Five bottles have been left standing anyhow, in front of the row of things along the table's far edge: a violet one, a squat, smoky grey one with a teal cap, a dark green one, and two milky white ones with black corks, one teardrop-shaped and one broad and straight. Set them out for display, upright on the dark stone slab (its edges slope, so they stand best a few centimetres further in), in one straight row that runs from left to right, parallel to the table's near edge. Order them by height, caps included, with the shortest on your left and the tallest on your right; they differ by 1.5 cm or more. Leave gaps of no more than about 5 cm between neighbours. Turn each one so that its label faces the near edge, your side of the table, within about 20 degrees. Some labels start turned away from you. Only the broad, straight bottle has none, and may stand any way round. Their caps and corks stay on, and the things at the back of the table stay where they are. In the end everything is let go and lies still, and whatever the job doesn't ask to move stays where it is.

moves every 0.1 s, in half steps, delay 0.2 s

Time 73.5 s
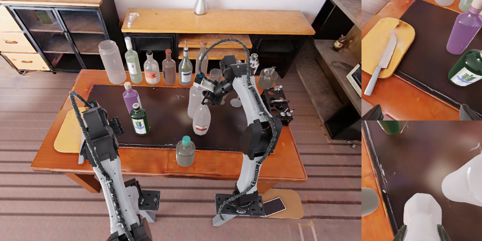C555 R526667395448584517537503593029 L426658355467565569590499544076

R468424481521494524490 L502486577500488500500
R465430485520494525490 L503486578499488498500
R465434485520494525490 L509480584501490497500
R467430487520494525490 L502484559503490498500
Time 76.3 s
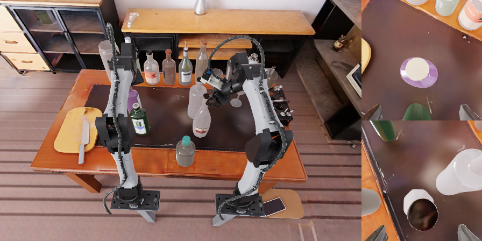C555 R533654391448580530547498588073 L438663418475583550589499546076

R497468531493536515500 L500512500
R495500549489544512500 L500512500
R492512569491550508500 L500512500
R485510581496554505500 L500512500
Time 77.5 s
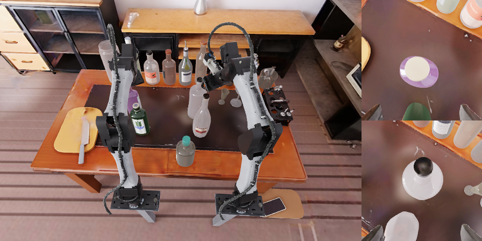C555 R533654410471581551587500549075 L438665418475584549589500547076

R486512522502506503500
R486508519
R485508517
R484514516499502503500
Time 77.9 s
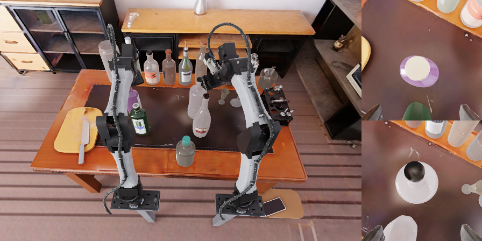C555 R533655412473581553589499546075 L438665418475584548589500547076

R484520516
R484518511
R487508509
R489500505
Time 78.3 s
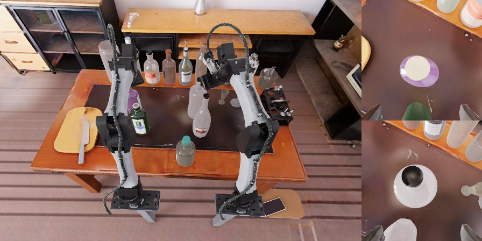C555 R532657414474581553590499545075 L438665418475584548589500547076

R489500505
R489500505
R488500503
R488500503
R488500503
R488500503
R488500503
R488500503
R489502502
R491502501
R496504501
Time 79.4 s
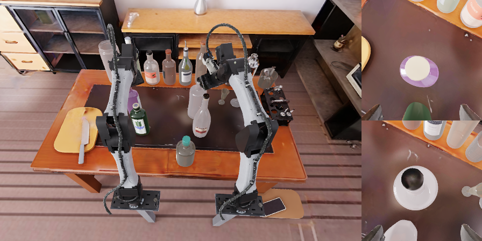C555 R531657415474580554590499544075 L438665418475584548589500547076

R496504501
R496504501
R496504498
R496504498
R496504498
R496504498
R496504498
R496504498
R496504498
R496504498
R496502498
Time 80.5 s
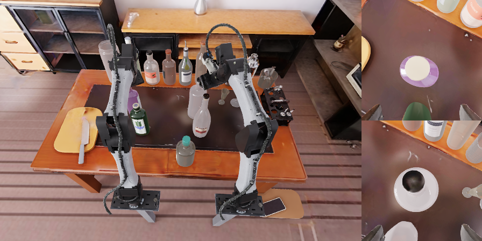C555 R531657415474580554590499544075 L438665418475584548589500547076

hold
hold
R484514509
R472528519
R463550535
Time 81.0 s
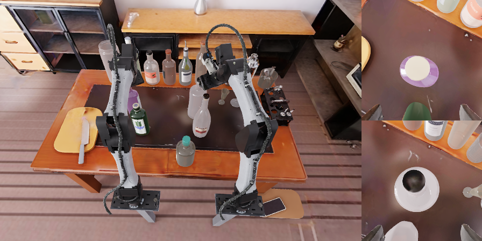C555 R531658415474580553590500544075 L438665418475584548589500547076

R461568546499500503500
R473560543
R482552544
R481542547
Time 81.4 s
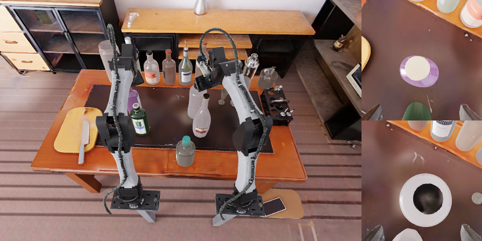C555 R525665419472581551589502546075 L438665418475584548589500547076

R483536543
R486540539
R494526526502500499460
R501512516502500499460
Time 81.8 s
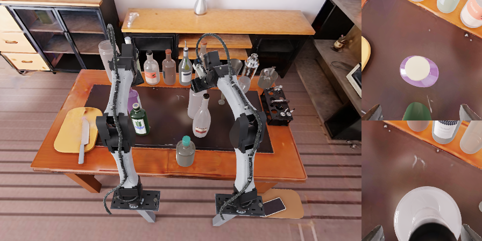C555 R521674425471580552589503546075 L438665418475584548589500547076

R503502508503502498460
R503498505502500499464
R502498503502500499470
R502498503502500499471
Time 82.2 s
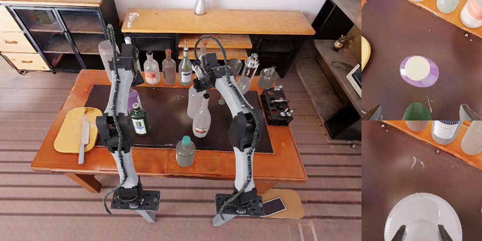C555 R521676427472580552589502545030 L438665418475584548589500547076

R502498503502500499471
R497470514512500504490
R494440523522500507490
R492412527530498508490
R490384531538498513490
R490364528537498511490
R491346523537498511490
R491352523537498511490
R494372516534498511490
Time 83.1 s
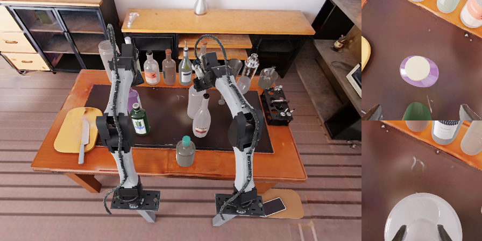C555 R521674427471580553589502545030 L438665418475584548589500547076

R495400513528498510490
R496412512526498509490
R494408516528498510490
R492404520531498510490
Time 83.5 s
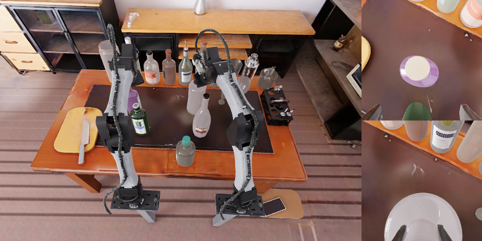C555 R521668427471579554589502545030 L438665418475584548589500547076

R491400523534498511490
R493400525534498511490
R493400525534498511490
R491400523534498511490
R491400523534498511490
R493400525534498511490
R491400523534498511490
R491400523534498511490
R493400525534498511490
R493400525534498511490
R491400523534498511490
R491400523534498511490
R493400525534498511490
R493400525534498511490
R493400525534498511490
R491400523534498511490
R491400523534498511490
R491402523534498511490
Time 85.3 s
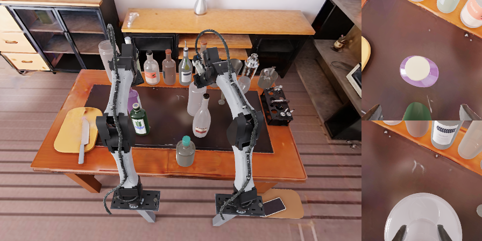C555 R521669427471580553589502545030 L438665418475584548589500547076

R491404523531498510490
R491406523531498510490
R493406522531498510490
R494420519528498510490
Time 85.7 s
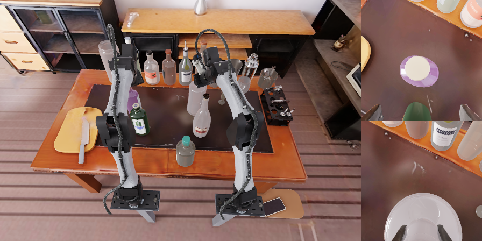C555 R521667427471578555589502545030 L438665418475584548589500547076

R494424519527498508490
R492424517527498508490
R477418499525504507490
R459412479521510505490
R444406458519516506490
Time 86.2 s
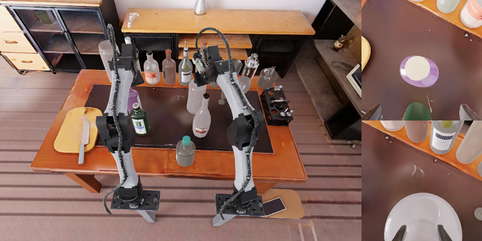C555 R521666427471578556589501545030 L438665418475584548589500547076

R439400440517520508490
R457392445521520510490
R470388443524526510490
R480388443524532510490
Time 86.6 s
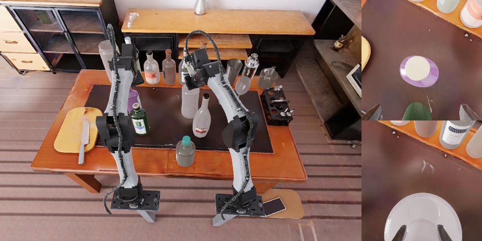C555 R508667419474581553590502543030 L438665418475584548589500547076

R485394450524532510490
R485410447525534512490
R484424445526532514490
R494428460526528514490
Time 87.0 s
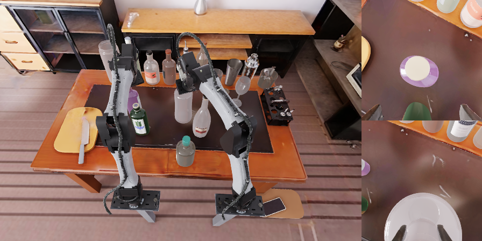C555 R502663410478581555594501535030 L438665418475584548589500547076

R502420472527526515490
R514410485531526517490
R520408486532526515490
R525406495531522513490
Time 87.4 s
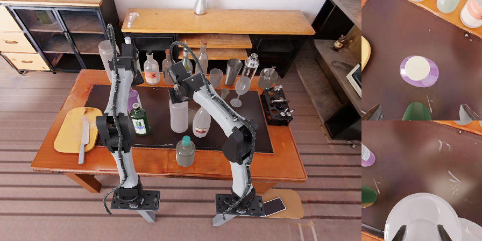C555 R496667399483583553596502528030 L438665418475584548588500547076

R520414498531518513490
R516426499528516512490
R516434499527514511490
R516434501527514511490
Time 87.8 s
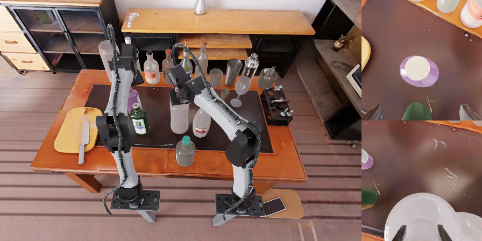C555 R498666396486582556598502522030 L438665418475584548589500547076

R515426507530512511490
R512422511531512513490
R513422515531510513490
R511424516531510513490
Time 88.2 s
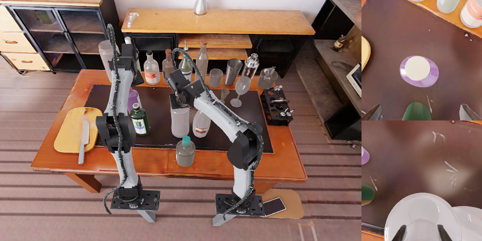C555 R499669394488583555598501520030 L438665418475584548588500547076

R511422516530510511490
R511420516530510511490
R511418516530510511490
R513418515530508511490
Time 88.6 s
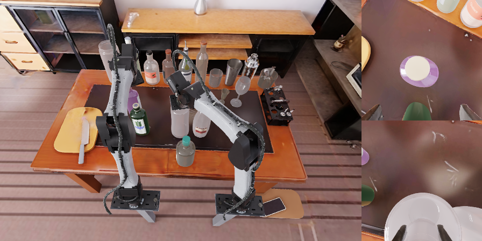C555 R499670394487582555598502519030 L438665418475584548588500547076

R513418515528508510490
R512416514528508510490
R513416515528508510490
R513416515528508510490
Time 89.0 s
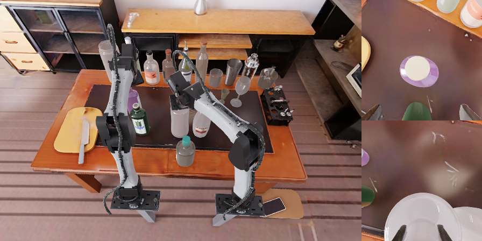C555 R499670394487582556598502519030 L438665418475584548589500547076

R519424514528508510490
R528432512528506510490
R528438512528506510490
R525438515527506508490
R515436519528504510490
